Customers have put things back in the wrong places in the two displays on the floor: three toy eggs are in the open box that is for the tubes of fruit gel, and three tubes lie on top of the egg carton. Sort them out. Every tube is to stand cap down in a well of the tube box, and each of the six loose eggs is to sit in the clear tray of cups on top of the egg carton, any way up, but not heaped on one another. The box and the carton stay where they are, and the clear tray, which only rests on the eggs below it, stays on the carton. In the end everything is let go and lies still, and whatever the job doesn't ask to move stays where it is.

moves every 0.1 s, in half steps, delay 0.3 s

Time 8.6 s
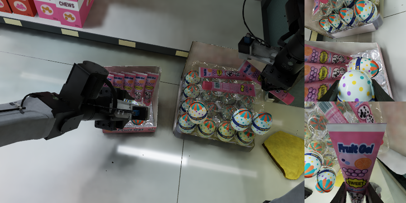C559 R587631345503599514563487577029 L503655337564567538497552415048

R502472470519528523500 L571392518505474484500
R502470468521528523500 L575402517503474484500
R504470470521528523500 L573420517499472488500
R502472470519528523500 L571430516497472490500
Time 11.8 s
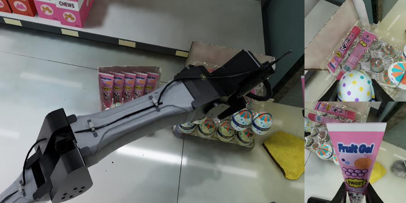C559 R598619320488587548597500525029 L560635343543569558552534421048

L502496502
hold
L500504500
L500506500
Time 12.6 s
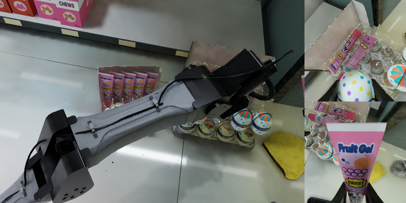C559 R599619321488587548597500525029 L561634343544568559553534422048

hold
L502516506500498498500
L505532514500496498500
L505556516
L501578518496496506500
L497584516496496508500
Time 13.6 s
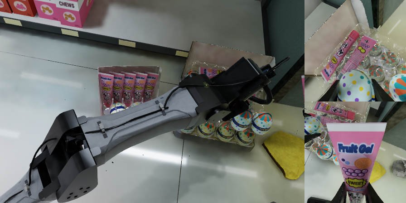C559 R599619320488587548597500524029 L564642345545566560554533423048

L490520507
L490520505498498504514
L490520505498498504511
L492518505498498504505
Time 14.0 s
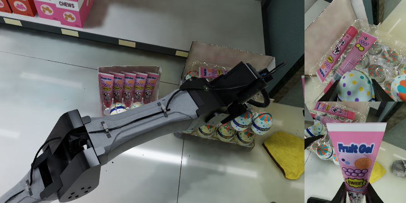C559 R599619320488587548597499524029 L564643345545566560554533423048

L492510505
L494506506
L494506506
L485488487500492500500
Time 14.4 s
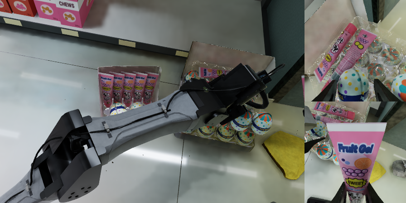C559 R599619320488587548597499524029 L564645345544567560554533423059

L476470470498486498500
L459438451500476494500
L444408438501468490500
L438398432503466486500
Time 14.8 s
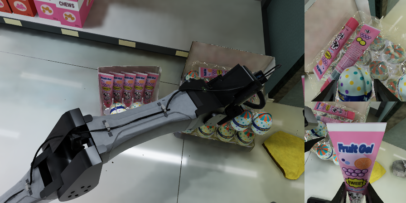C559 R599619320488587548597499524029 L561648345540569560557533424058

L436392440505464480500
L435400454505464480500
L428414462505462480500
L426424459505462482500
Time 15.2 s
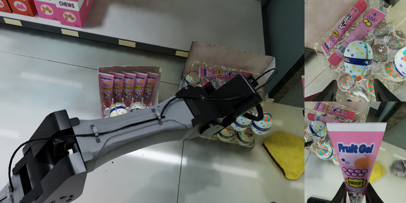C559 R599619320488587548597499524029 L552644338531571563566532432058

L432432460505466484500
L432438464507464480500
L424448467507460478500
L435454474507466480500
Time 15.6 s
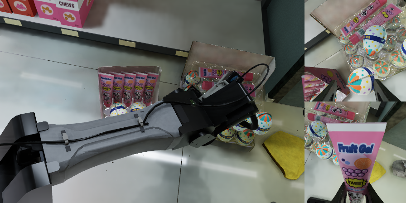C559 R599619320488587548597499524029 L541637332520570568578530446058

L437468480507466480500
L431482482507464480500
L439486482507470482500
L442492490509470481500
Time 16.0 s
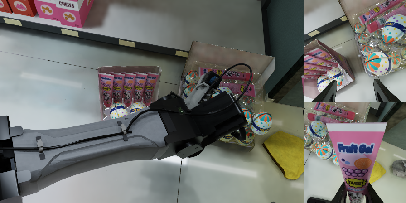C559 R599619320488587548597499524029 L530636329511569572588527461058

L442500496511468479500
L442504498511468479500
L440508500509468481500
L436510506509466479500
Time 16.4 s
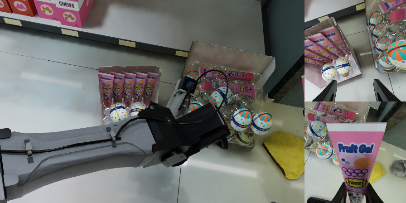C559 R599619320488587548597499524029 L518643326501568573595523478058

L437506510511466479500
L441504510511466479500
L449500509511470481500
L457496507511474481500
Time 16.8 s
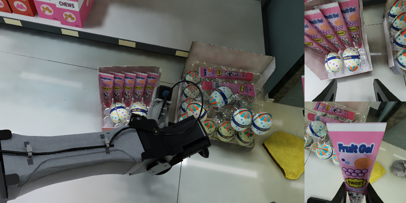C559 R599619320488587548597499524029 L508651326492567573598519494058

L465490508511478483500
L472484506511482485500
L478480507511486487500
L482478507511488489500
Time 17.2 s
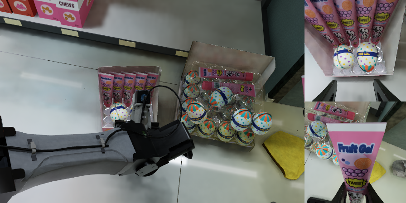C559 R599619320488587548597499524029 L500658327485567573599514507058

L486476507509490491500
L488474507509492491500
L488476507509492491500
L486480505509492491500
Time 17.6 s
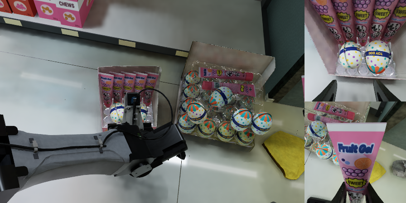C559 R599619320488587548597499524029 L497660327482567572598512513058

L490476505509492491500
L494472506508496493500
L498468506508498493500
L498468506508498495500
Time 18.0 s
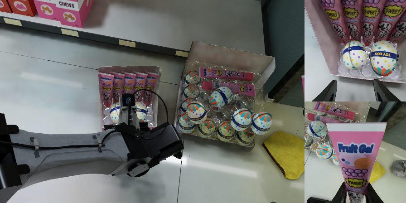C559 R599619320488587548597499524029 L495662327480567572598510517058

L500466506508498495500
L500464506508498495500
L500470504506500496500
L500480502
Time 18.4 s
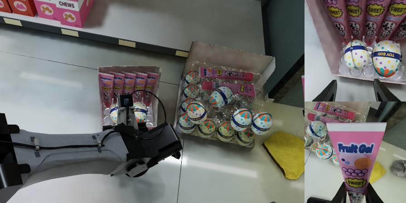C559 R599619320488587548597499524029 L494662327480566572598509518058

L500492502
hold
hold
hold
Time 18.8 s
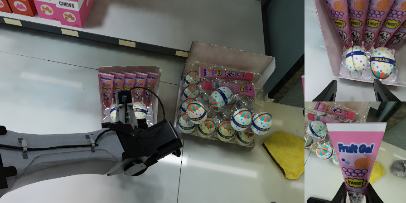C559 R599619321488587548597499524029 L494658328481564574598506519058

L495508522502508496500
L489514543504516492500
L479526555502514500500
L479538551493514512500
L492546532491514511500
L499558516489512511500
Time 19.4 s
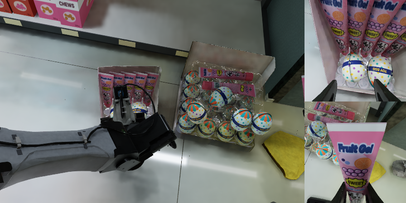C559 R599619321488587548597499524029 L494658334486561578598498519058

L500570500487510513500
L500572496487508511500
L498558494490508507500
L498546494492506505500
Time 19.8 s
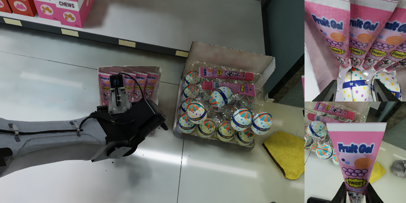C559 R599619321488587548597499524029 L492660341488560579599499516058

R474500502504502502500 L498540492492506505500
R446502503508502504500 L500536492492506505500
R420506499509504509500 L500536492492506505500
R410516492507508512500 L500536492492506505500
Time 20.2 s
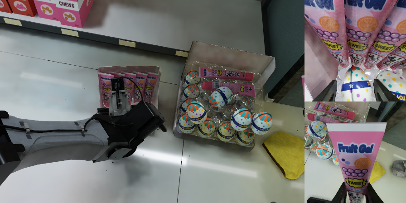C559 R599619321489587548597499525029 L492662342488560579599500515058

R412522493505514514500 L500532492492504505500
R444524491499516512500 L500520494494502504500
R450524491497520512500 L502508498498502500495
R442526496499518512500 L502502498498500500495
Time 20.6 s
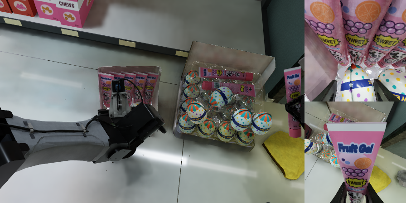C559 R585617323486581557596496529029 L492665341488562578599501514058

R426526495501516512500 L500500498500500500490
R456524493497520510500 L500500500500500500490
R460524496498522508500 L500480498502504500490
R450526501502522506500 L500462494502506500490
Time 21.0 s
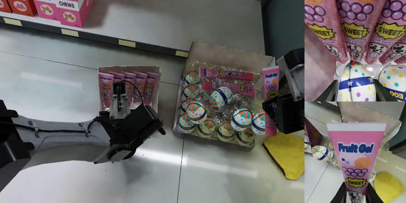C559 R571617323481577562596500530029 L492667340489563577599502513050

R434526500504520508500 L500444492502510500495
R466524498500522504500 L502444492504508498495
R470524502502526504500 L511428481508514495495
R455524507504522504500 L514420465508520495505
